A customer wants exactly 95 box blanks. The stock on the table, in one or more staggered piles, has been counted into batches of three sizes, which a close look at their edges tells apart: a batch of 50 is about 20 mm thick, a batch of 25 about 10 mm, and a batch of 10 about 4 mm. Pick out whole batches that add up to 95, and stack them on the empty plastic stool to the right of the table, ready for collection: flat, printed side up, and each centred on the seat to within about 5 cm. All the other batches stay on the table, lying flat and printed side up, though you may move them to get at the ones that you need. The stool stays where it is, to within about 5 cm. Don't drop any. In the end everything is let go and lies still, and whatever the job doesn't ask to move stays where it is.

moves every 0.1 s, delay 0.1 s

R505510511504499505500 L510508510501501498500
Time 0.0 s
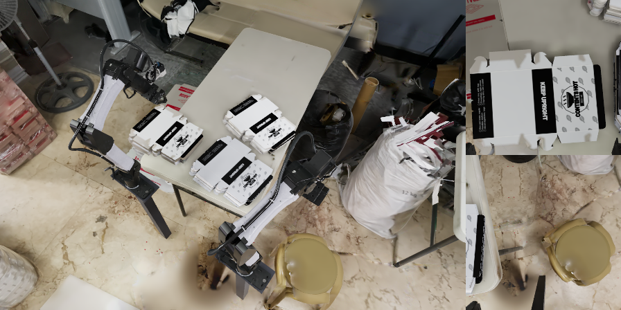C556 R561721366528589537578501438092 L420719473530588537579499438092

R510519522509498510500 L520515519501501496500
R517534540515496518491 L535526531501502494500
R518542551520495524491 L546534535500503492500
R514546559523494528463 L554539536498503490500
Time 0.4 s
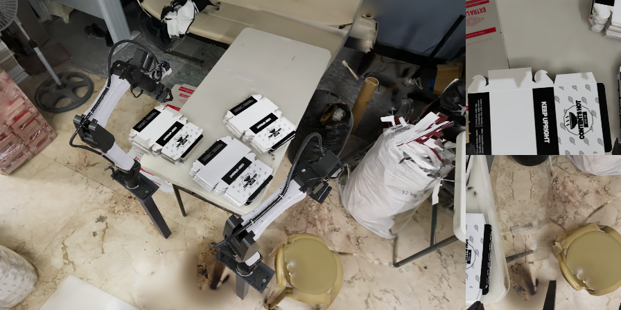C556 R567729374519588544578513439086 L427725482534585541578499437092

R509544562524493531467 L557540533497503490500
R505541565525494532485 L559539531498503489500
R504539565525494533500 L561538529498503489500
R501538565524494534500 L562538526497503489500
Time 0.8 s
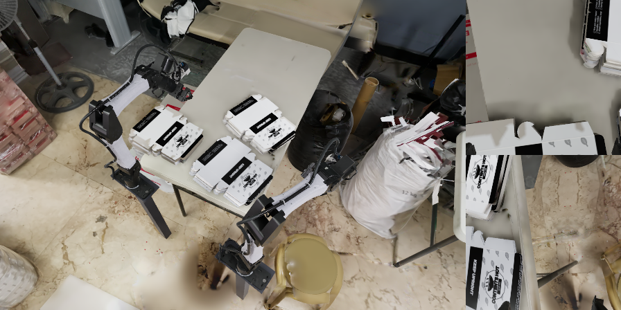C556 R574747394493578562573546450051 L446738497544579542575493435092

R498536566523494535500 L563539524496503489500
R495534567522494535500 L564539522496503489500
R494528569522494535500 L566537521497503489500
R495522571522494534500 L569531521498503488500
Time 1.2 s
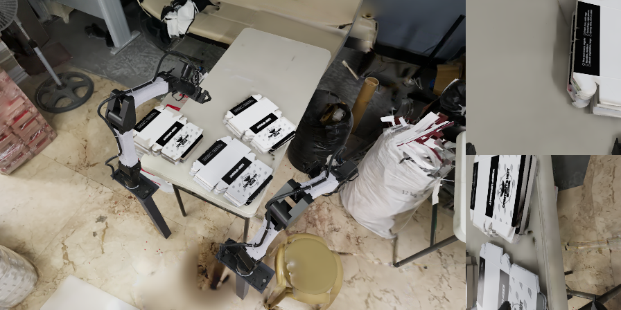C556 R576767413468559574554576464051 L466754507552575540572485433092

R495519570521494535500 L572524522500503487500
R491516561518494535500 L573521520500503487500
R488514552513494534500 L573522517499504487500
R488508540508494532500 L569520514499503488500
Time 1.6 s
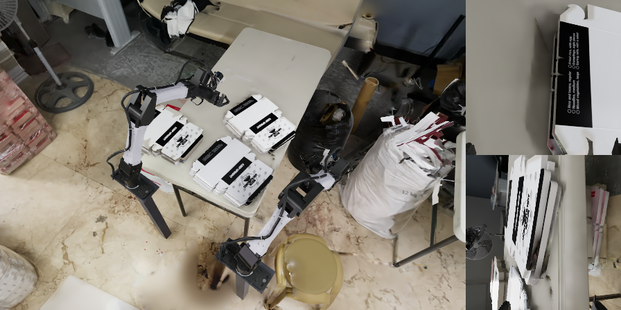C556 R577781436453530583534593486051 L488767515561569539569478431092

R489506532503494530500 L564517511499503489500
R490505524500494527500 L552515508499502490500
R492505519497494524500 L543514506500502491500
R493504514496495520500 L528513503500502493500
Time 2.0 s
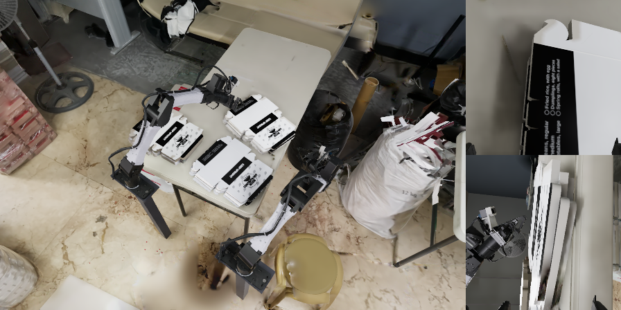C556 R575785447447510584516599498051 L506778519567564537565472429092

R495502512496495515500 L518512501500502495500
R496498509497496511500 L512506500500502496500
R497496506499497506500 L510503499500502497500
R498494504500497503500 L509502498500502497500
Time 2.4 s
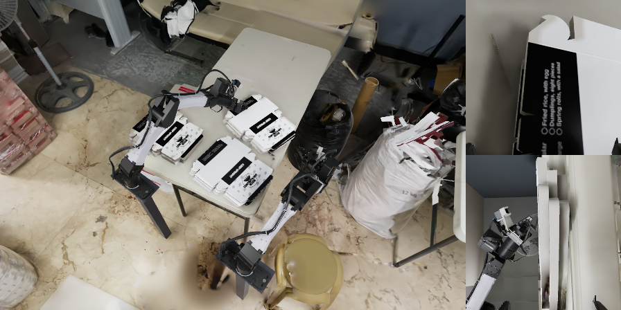C556 R574788449444505583501600495051 L510783520569563537564470429092

R498495504 L508502498500502497500
R498495504501497500500 L508502498
R498495504502497499500 L507503497
R498497503 L506503497
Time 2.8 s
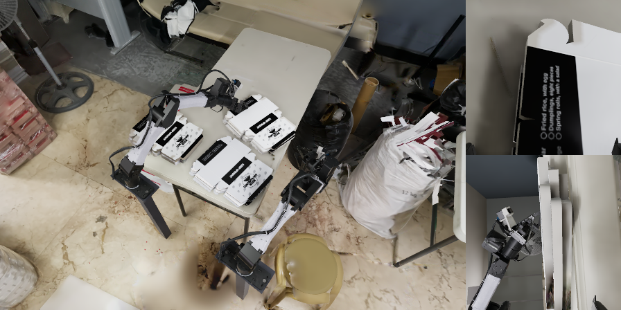C556 R574787450443504582499600494051 L510783521570562537564470429092

R498500502 L507502497
R499502501 L507502497
L506501497
L505498498
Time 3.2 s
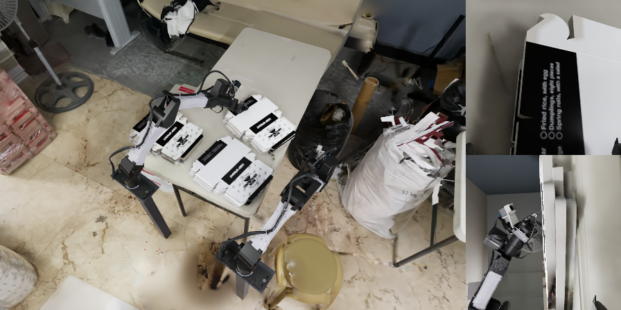C556 R573787450442504581500600495051 L511785520570562536563469429092

L504495499
L503495501
L502495501
L501496502
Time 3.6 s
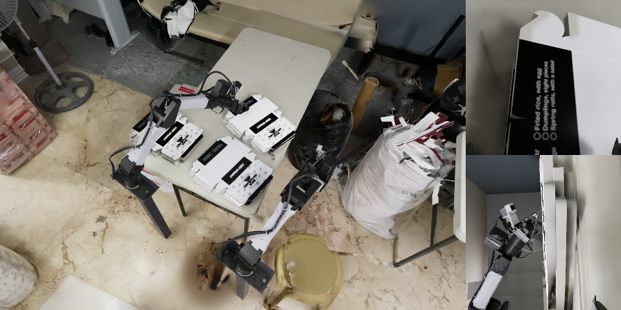C556 R573786451442504581500600495051 L512785520571561535562469428092

L500498501
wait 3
R495499502 L501499499
R490499505500498500500 L503499497
R486500506 L505498495
R485500507500497500500 L506498493
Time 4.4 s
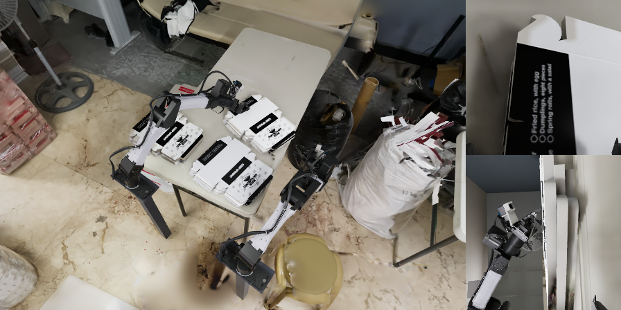C556 R572786451441504580500600495051 L512784519571561535562468428092

R489500505 L507498492
R492500503 L507498492
R496500501 L506499492
L506499492501497501500
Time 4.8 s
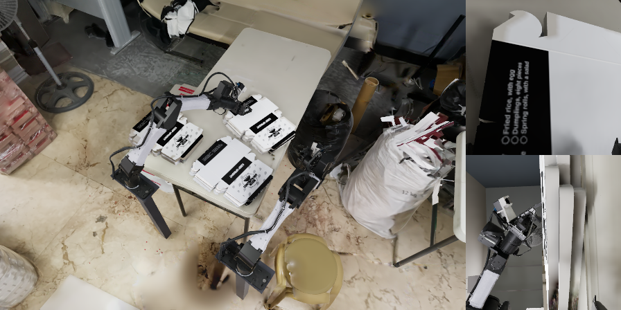C556 R568786453438504579500600496051 L516784516572561533561468427092

L506499491
L509499488
L511499484
L514499480
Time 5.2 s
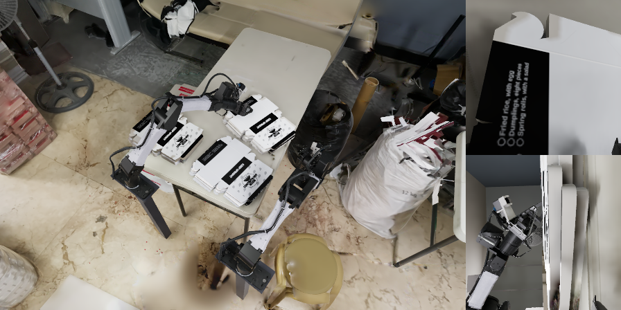C556 R568786453438503579501600496051 L516784516570561537564470429092

L517499476
L519499473499504499500
L522499469498505498500
L525499465497506498500
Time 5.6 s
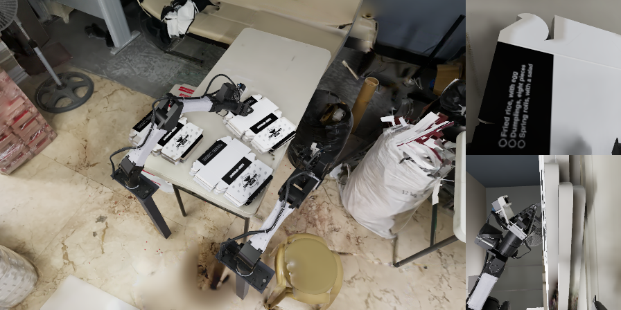C556 R567787453438504579500600495051 L516784516567561541567472432092

R500498500 L527499462497507498500
R500497500 L530498458496508497500
R500497500 L533498455496509497500
R500497500 L535497452495510496500
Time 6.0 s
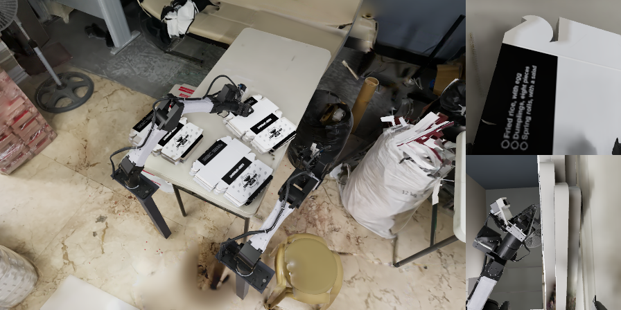C556 R567787453439504579500600495051 L517785516565562545570475433092

R501497501 L537497449495511496500
R501497501 L537497450495511496500
R501497501 L536497450494511496500
R500497501 L536497449494511496500
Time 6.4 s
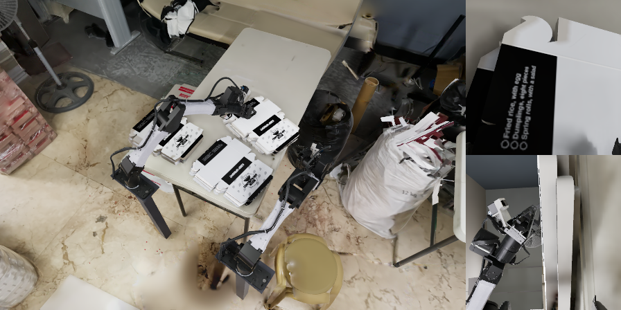C556 R567787453439504579499600495051 L520785513564561546571476434093

R501497501 L537496448494511496500
R501497500 L537496448494512496500
R501497501 L537496447494512495500
R501497501 L537496447494512495500
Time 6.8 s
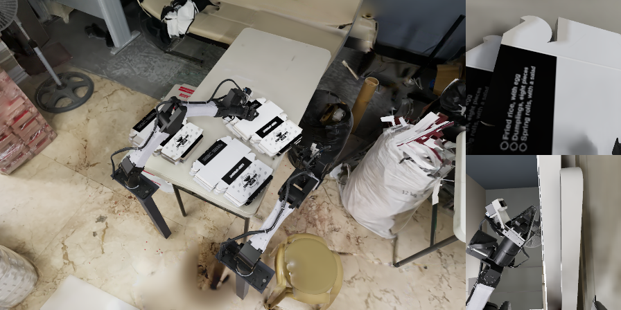C556 R567787453439504579499600495051 L523785509564562546571476434093

R501497500 L537496447494512495500
R501497501 L537495447494512496500
R501497501 L537495446494512496500
R501497500 L536495446494512496500
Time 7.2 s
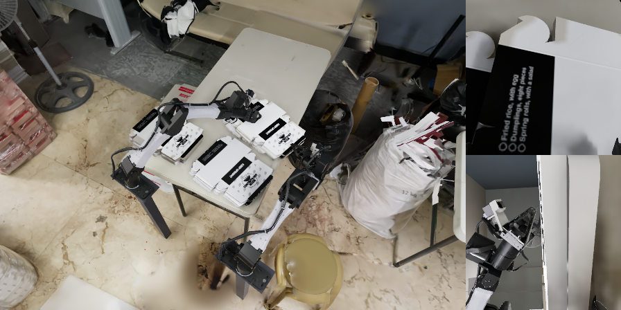C556 R567787453439504579499600495051 L526785506563562547572476434093

R501497500 L536495446495512495500
R501497501 L536494447495512495500
R501497501 L515495472495512495500
R501497500 L495497496495512495500
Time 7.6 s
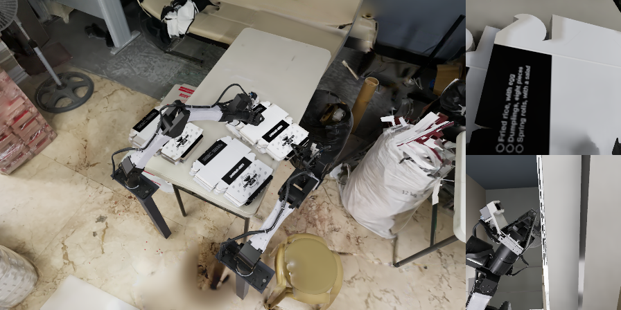C556 R567787453439504579499600495051 L529785502564562546571476434093

R500497501 L494497496495512496500
R500497500 L494497494495509498500
R500497500 L495495492497506500500
R500498500 L494495494498504500500
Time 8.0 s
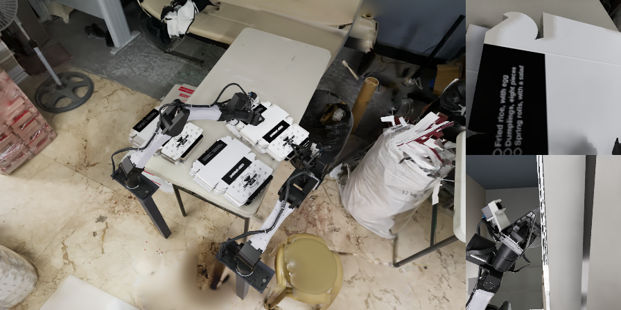C556 R567787453439504579499600495051 L530785502570560539565470430092

R500498500 L494495495499503501500
R500498500 L493496495499503501500
R500498500 L495495496
R500498500 L496496498
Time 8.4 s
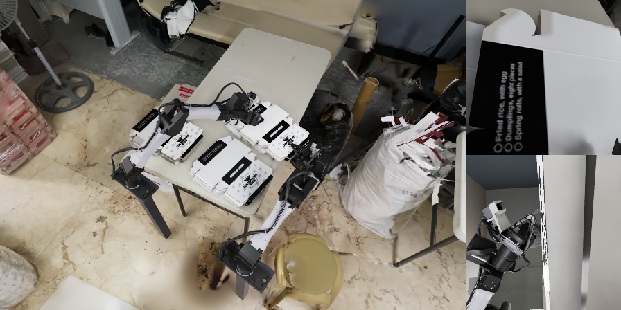C556 R567787453439504579499600495051 L529785501571561537563469429092

R501498500 L498496499
R500498500 L499496500
R500498500 L500496501
L500496501
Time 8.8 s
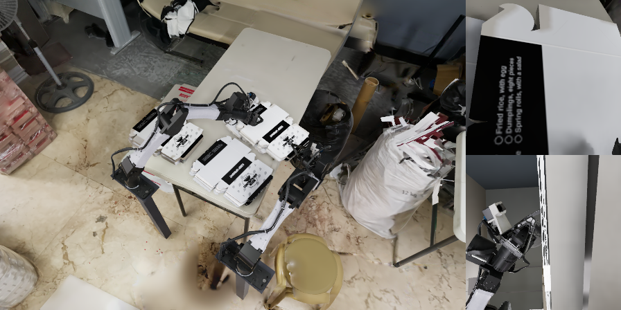C556 R567787453439504579500600495051 L529785500571561535563469428092

L500496502
L500496502
L500496502
L500496502
L501496502
L500496502
R500501500500499500484 L494494508
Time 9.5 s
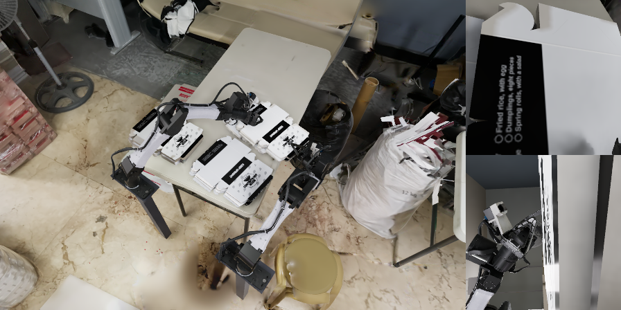C556 R567787453439504579500600495051 L528785500570562535563469429092

R500501500500499500484 L488492515
R500499500500499500460 L480481523
R500497500500499500463 L472474533500498500500
R500495500500499500480 L461474545500496500500
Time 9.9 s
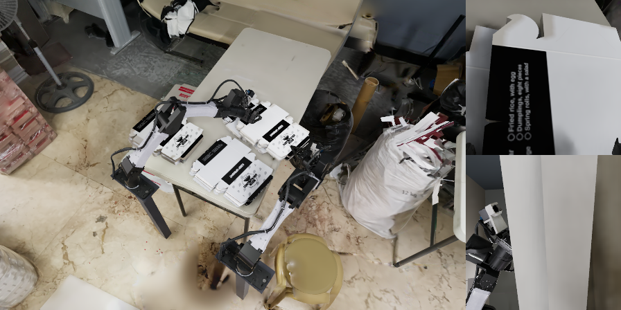C556 R567787453439504579500600495021 L525781503571562535563469429092

R500493501500499500480 L456477552501495499500
R500488500500499501480 L460481547502495499500
R500483500 L466485539501496499500
R500474500 L482492520
